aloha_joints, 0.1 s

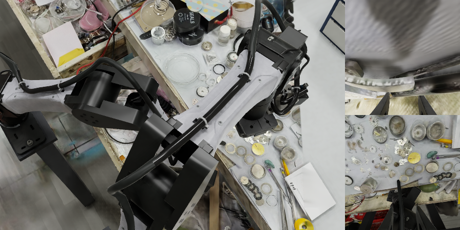R joints 16 119 106 -78 1 31, 379 -120 113, -1 0 -100, -26 -97 0, 30. L joints -52 153 88 -50 7 -16, 183 -29 -177, -34 24 -91, -55 -83 -1, 37. Camera 83 -305 823, 25 36 -90, 83 -56 0
[-0.899, 2.669, 1.542, -0.870, 0.126, -0.286, 0.40, 0.276, 2.070, 1.847, -1.369, 0.010, 0.545, 0.33]

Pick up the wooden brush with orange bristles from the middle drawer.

[-0.893, 2.647, 1.521, -0.854, 0.073, -0.226, 0.38, 0.276, 2.070, 1.847, -1.369, 0.010, 0.545, 0.33]
